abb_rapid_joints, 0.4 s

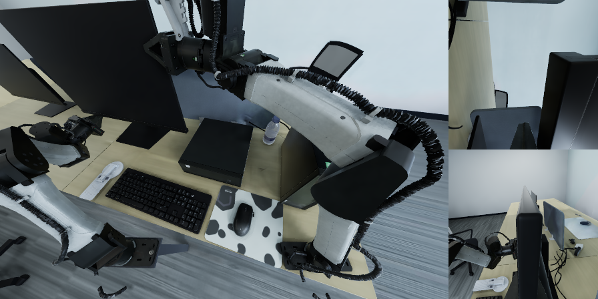R joints 41 116 123 -3 -32 8, 387 143 458, 29 96 6, 95 -28 -10, 9. L joints 41 128 74 65 56 -103, 500 559 193, 96 -26 11, -9 9 99, 0. Camera 24 -37 543, 60 3 -80, 2 -100 -3
T_ROB_R: MoveAbsJ [40.9,116.4,123.3,-3.0,-32.1,7.6], vmax, fine, tool0;
T_ROB_R: g_MoveTo 8.7;
T_ROB_L: MoveAbsJ [41.1,127.6,74.1,64.6,55.7,-102.9], vmax, fine, tool0;
T_ROB_L: g_MoveTo 0.0;

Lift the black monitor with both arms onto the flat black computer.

T_ROB_R: MoveAbsJ [40.5,112.9,120.1,1.1,-33.8,6.1], vmax, fine, tool0;
T_ROB_R: g_MoveTo 0.0;
T_ROB_L: MoveAbsJ [41.1,124.4,72.0,68.9,55.5,-102.7], vmax, fine, tool0;
